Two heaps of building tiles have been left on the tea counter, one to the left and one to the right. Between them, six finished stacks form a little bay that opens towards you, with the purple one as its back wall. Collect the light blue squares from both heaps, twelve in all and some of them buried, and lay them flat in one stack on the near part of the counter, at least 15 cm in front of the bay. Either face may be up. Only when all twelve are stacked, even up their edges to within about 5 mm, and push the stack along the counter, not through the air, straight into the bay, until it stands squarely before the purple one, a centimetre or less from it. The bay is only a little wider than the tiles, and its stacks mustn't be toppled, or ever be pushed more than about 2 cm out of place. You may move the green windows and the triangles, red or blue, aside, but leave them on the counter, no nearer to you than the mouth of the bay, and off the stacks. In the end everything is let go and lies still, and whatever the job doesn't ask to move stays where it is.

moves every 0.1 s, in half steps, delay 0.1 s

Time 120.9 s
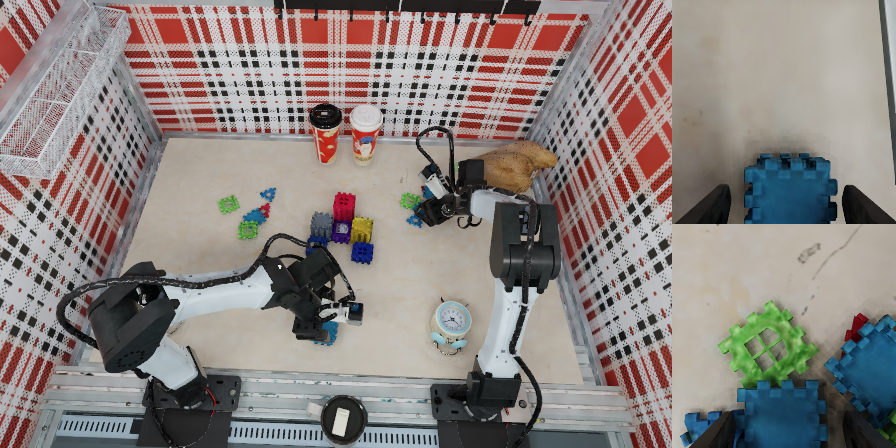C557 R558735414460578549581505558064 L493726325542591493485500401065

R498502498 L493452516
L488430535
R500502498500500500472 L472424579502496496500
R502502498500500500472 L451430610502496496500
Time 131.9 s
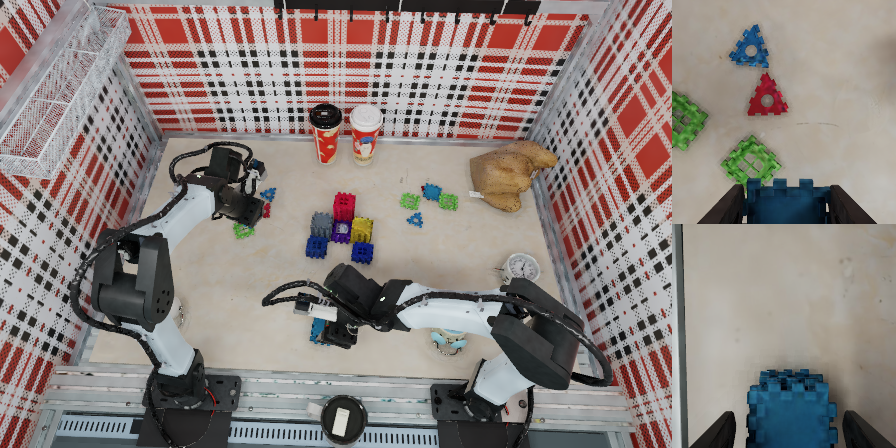C557 R488725326444583508514500599064 L445713394519588543589503454049

R515430525 L535506430498542502490
R543424560502504504500 L542516414494550504490
R568430587502504504500 L550520400492558504490
R595454604502518502500 L553520391492562502490
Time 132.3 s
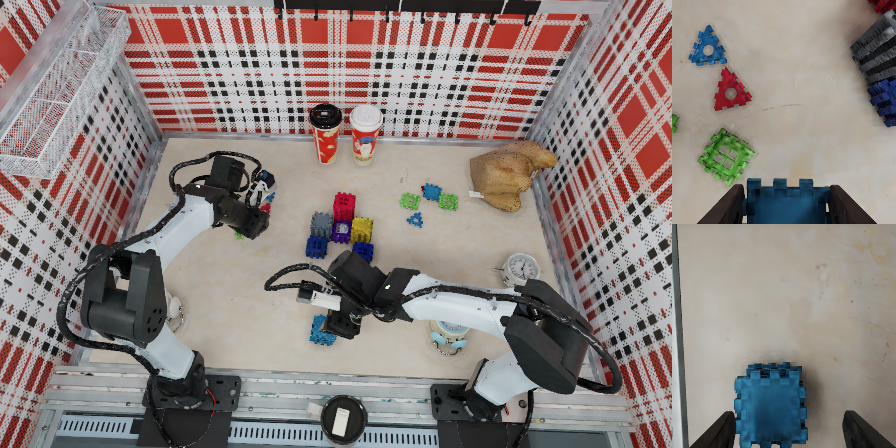C557 R493717335445582511520500598064 L452712382528588538576504435049

R605470601500530502500 L551518390494564502490
R607482597502546504500 L551518388494566502490
R607488601502558506500 L551518386494566502490
R609498603502568508500 L551518386494566502490
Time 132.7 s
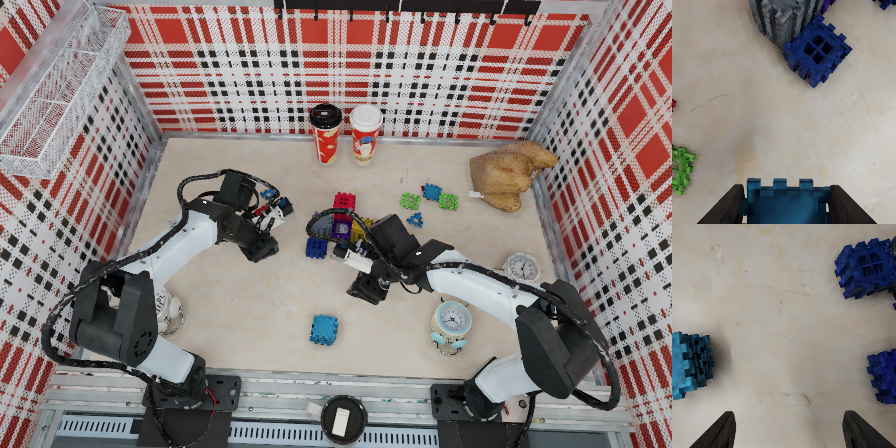C557 R508716351448583522540500592064 L459713369536589528554504416049

R611498613504576508500 L547518384494564502490
R612498621508578508500 L545518384494562502490
R612498625508580508500 L543518386492560502490
R614506627506580506500 L541518390492556502490
